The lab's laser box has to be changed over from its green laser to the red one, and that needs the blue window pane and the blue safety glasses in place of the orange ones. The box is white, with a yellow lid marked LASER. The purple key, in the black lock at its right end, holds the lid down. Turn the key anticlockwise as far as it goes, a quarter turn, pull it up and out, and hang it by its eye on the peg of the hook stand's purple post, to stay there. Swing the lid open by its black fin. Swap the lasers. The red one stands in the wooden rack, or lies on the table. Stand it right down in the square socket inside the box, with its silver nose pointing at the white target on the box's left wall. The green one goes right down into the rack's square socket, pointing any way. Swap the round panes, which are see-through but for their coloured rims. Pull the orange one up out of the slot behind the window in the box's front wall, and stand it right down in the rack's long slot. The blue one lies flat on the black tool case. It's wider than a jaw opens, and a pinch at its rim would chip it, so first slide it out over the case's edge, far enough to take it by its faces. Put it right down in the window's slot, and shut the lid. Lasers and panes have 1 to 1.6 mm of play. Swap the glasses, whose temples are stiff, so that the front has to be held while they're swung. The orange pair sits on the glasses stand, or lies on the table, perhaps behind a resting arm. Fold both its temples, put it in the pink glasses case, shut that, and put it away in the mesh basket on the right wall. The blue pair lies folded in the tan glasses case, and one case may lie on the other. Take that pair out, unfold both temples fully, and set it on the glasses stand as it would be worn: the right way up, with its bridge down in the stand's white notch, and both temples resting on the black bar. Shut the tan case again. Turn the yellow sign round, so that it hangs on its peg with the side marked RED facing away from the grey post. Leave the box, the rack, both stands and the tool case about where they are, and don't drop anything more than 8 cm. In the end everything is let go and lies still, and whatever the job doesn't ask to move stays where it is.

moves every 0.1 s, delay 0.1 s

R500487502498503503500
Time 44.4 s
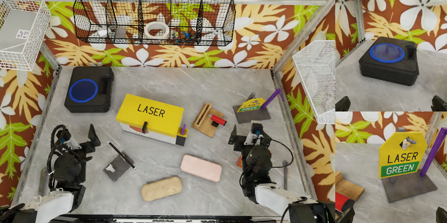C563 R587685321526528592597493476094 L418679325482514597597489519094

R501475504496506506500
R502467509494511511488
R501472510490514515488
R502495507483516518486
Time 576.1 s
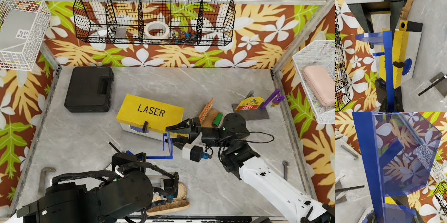C563 R503640310401501512508429570038 L485629287531567567493572431007

L502490495502504498500
L502490495502504498500
L502490495502504498500
L501491495502504498500
L501492496502504498500
L501493497501503498500
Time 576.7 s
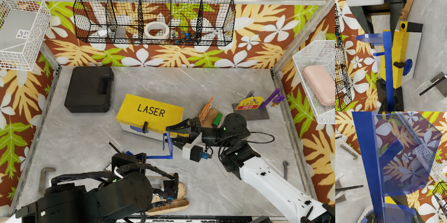C563 R503639310401500512508429569038 L485628287532566568492573432007

R499502501 L501494497
R499502501 L501494497
R499502501 L501494497
R499502501 L500494497
R499502501 L500494497
R499503501 L500494497
R500502501 L500494497
R500502501 L500496498
R500502501 L500498500500500500500
R500503501 L500500501
R500503501
R500503501
R500503501
R500503501
R500503501
R500503501
R500503501
R500503501
R500503501
R500502501
R500502501
R500502501
R500502501
R500502501
hold
R500500500
R500500500500500500490
hold
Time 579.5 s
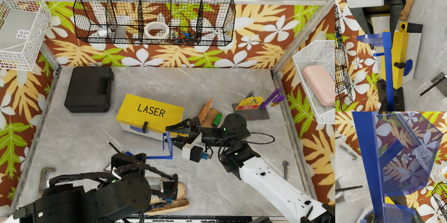C563 R503639310401500512508428569038 L485628286533566567491573432007

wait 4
L501500500500500500516
L501500500500500500516
R500496497 L500501501500498500509
R497477488508493505490 L497509502499497502500
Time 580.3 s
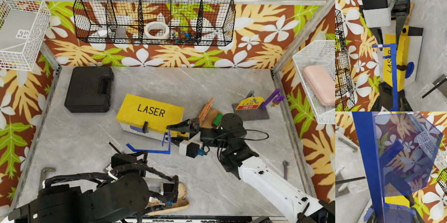C563 R504647314402507520511434574038 L487625286536565567490574433022

R496471484511491506490 L496512502499496502500
R497471485511491506490 L495512503499496502500
R498471485511491506490 L491503493499495502500
R498471485510491506490 L486495483498495503500
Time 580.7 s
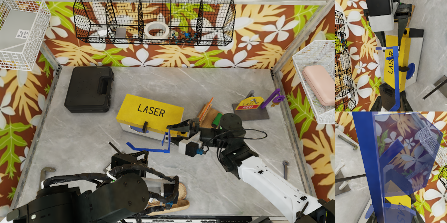C563 R504647314403508521511434575038 L487625285537565567489574434022

R497470486509492507490 L484492486499495500506
R496468487508493507490 L482496497500493498506
R496466488507495508490 L481505507500492498500
R495464490505497509490 L484505510499493496500
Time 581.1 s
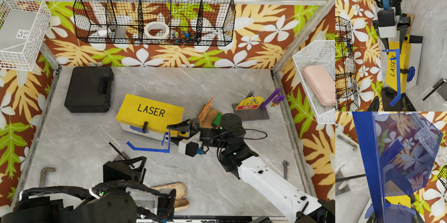C563 R504647314403508522512435575038 L487617280544562565491575435028

R495461490504498510490 L487504513499494494500
R494460490503499511490 L491502513499496492500
R494459490502499511490 L495501512498498491500
R494459490501500512490 L497499512497499491500
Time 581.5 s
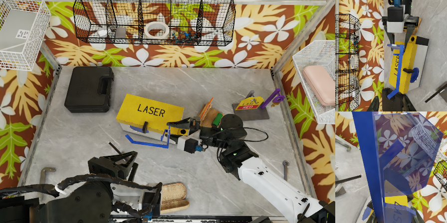C563 R504645316404505527518438576038 L482613282549556567500577436028

R495458490500501513490 L500498513496499491500
R495457490500501514490 L501497513495500492500
R496456490499502515490 L504495513494500492500
R496455490499502516490 L504491513494500491500
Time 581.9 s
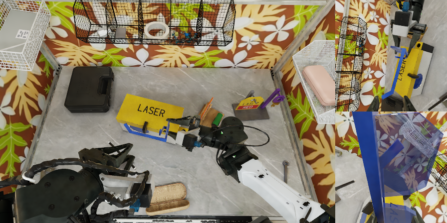C563 R504641318407501537530446579038 L481607285556550566508575435028

R497454489499502517490 L507490513494499492500
R498452489499501518490 L510494514493499493500
R500451489499501518490 L512496514492498494500
R500450488499501519490 L512498514491497495500
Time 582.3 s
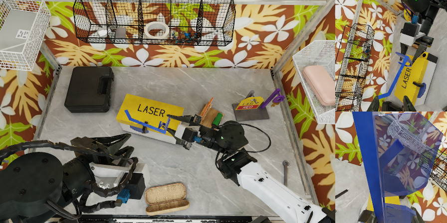C563 R505638319411496546543457580038 L483599288563545564514573434028

R501450487499500519490 L513498514490496495500
R501450486500500520490 L513501514489494495500
R502451485500499520490 L513506513488493496500
R502451484501499520490 L513509513488492497500
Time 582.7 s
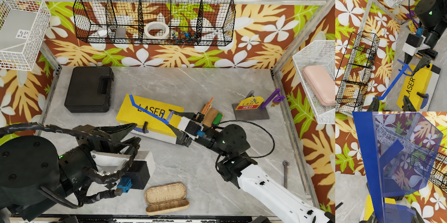C563 R506634320415491552552468579038 L487592290567541562519571433028

R503451483501498520490 L514511513489491497500
R504451483502498520490 L515512513489490497500
R504452482503497520490 L516514512490489496500
R504453481503497520490 L516515513491487495500
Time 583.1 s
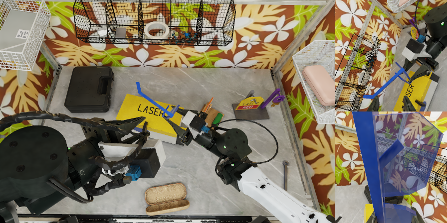C563 R507630320421485560561483577038 L492589291568539562526566430028

R503454480504496519490 L515516513493486494500
R504454480505495518490 L515514515495485492500
R504455480506495517490 L515517516496484491500
R503456479507495515490 L515519517496483490500
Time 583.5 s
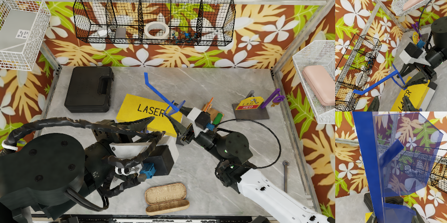C563 R508628320425481563565492575038 L496588291567536565533563430028

R502459478507494514490 L513518516498483488500
R501460478508493513490 L509515516500483485500
R500462478509493512490 L505513515501483484500
R499464477509493510490 L503511514502483483500
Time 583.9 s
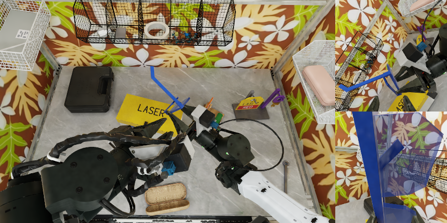C563 R509626320428478566568498574038 L501593292564531571544561434028

R499466477510492509490 L502508513501485484500
R499466477510492508490 L501510513501486484500
R499467478510492508490 L501511513501486485500
R499467478511492508490 L501514511501487486500
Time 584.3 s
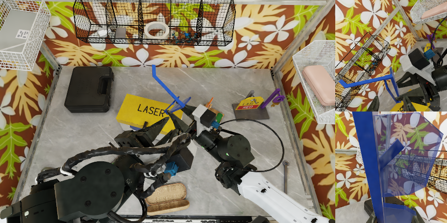C563 R509626320429477566568500573038 L503594294560518578559556442028

R498467478511492507490 L501514510501488487500
R498467478511492507490 L498512510499490490500
R498468478511492507490 L496511509498492493500
R498468478511492507490 L496510508497493495500
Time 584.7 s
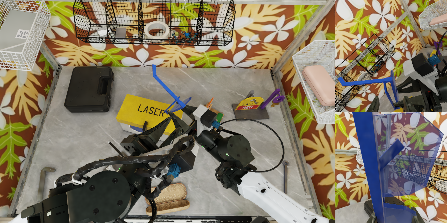C563 R509626320429477566568500573038 L505594295558511581566553446028

R498468478511492507490 L496514507497494497500
R498468478511492507490 L497517507496494499500
R498468478511492507490 L497518506496495499500
R498470479510493507490 L498520506496495500500
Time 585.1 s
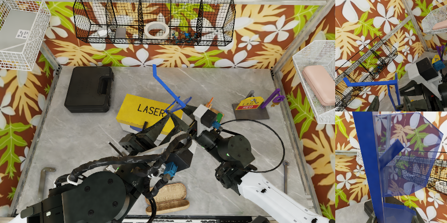C563 R509624320429475565568500574038 L504592295557508582568551448028

R499475483508494505490 L498520506496495500500
R499483489506496504490 L498520506495495500500
R500490494504497502490 L498521506495495501500
R499492495503498502490 L498521506495495501500
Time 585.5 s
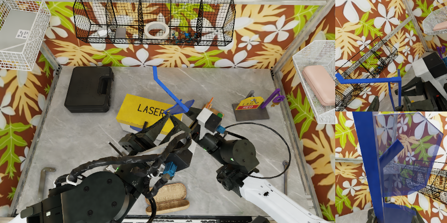C563 R508619316427469561564498577038 L504592295557507582569551448028

R499493496503498502490 L498521506495496501500
R500493497502498502490 L498521506495496501500
R500494497502498501490 L498521506495496501500
R499494497 L498521506495496501500
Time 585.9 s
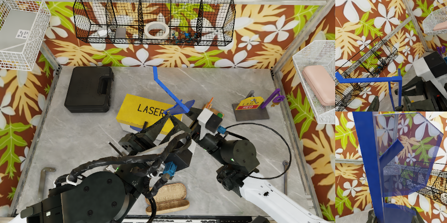C563 R508619316427468560564498577038 L504592295557507582569551448028

R500494497 L498521506495496501500
R500494498 L498520505496496501500
R500494498 L499514504497497501500
R500494498 L499508502499497501500
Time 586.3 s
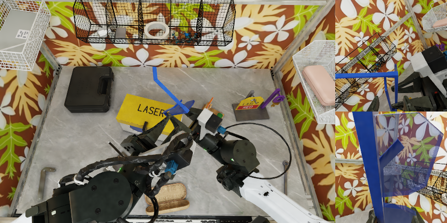C563 R508619316426468560563498577038 L504596295555510583569549447028

R500494498 L498503502
R500494498 L498503502
R500494498 L499503502
R501494499 L499503502
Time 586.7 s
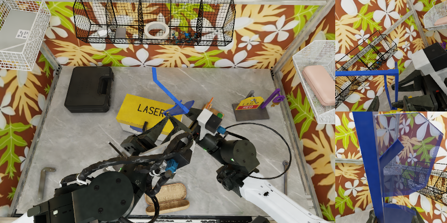C563 R508619316426468559563498578038 L504597296554511583570549448028

R501494499 L499503502
R501494499 L499503502
R501494499 L500503502
R501494500 L500503501
R501494500 L500503501
R501495500 L500503501
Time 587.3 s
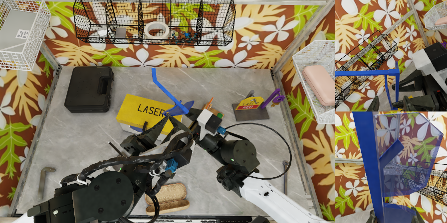C563 R508619315425468559562498578038 L504597296554511584570549449028

R501495500 L500503501
R501495500 L500502501
R501495500 L500502501
R501495500
R501495500
R501495500
R500496500
R500497500
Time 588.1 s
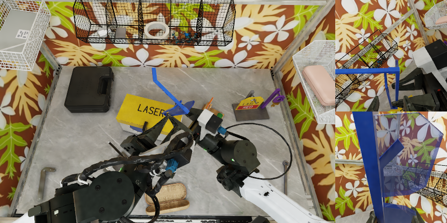C563 R508618315426467558562497578038 L504597296553511584570550449028

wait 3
L504503503499500499500
L507505506498500498500
L511507510
L514508512
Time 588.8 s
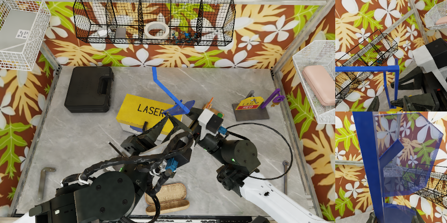C563 R508617315426467558562497578038 L504598297553511584571548449028

L514507513
L512504512
L510500510
L509498509
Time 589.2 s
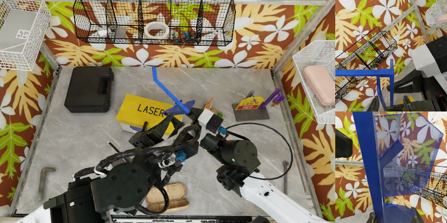C563 R508617315426467558562497578038 L507601300552513585571548449028

L510496509
L510495509
L508494508
L506492505
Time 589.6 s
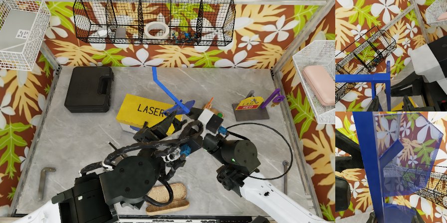C563 R508617315426467558562497578038 L508602302552514585571549449028

L504490502501502498500
L504490502
L503490502
L503491502
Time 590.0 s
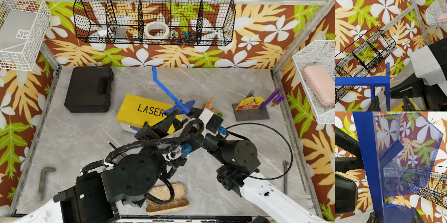C563 R508617315426467558562497578038 L509602302552513584571548449028

L503493502
L503493502
L503493502
L503493503
L503493503
L503494502
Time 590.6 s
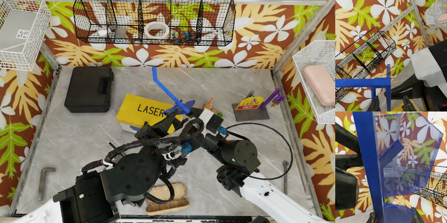C563 R508617315426467558562497578038 L509602303552513584571548448028

L503495501
L503495501
L503495501
L503495501
L502496501
L502496501
L502496501
L503496501
L503496501
L502496501
L502497501
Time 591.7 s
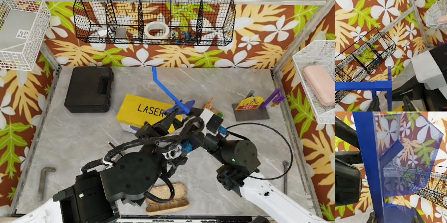C563 R508617315426467558562497578038 L509601303553513584571548448028

L501497501
L501497501
L501497501
L501497501
L501497501
L501497501
L501498501
hold
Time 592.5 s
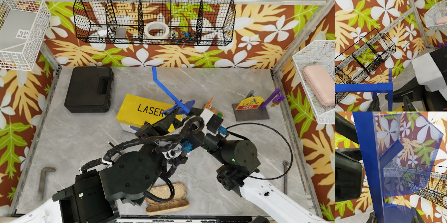C563 R508617315426467558562497578038 L510600303553512584571547448028

hold
L500500501500500500473
L500500501500500500473
L500500500500500500490
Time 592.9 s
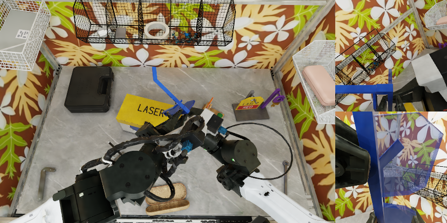C563 R508617315426467558562497578038 L510600303553512584571548448004

hold
hold
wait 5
R500501500500500500515
R500500500500500500515
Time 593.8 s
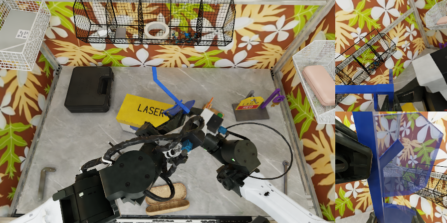C563 R508617315426467558562497578039 L510600303553512584571548448005

R500501500500500500511
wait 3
R506503496
R512506492
R516509487
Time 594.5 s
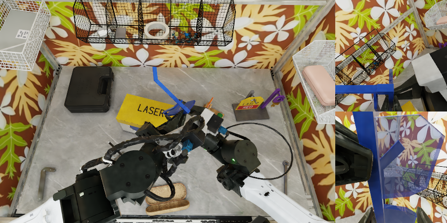C563 R508617315426467558562497578051 L510600303553512584571548448005

R518513486
R513512490500500501493 L499501501499500499497
R508511494500499502493 L499502503498500499497
R504513497499499502486 L498504505496500498497
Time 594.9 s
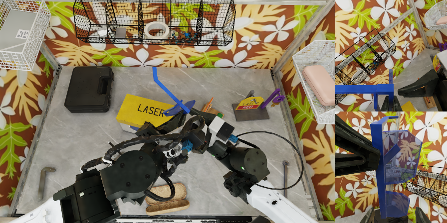C563 R513618311427465558563497578047 L510600303553512584571547448005

R504517499498499501486 L497506507495500497497
R504522500496499501491 L497509508494500497497
R503525502495500500500 L497510509493500496497
R503527501494499500500 L497512509491501496497
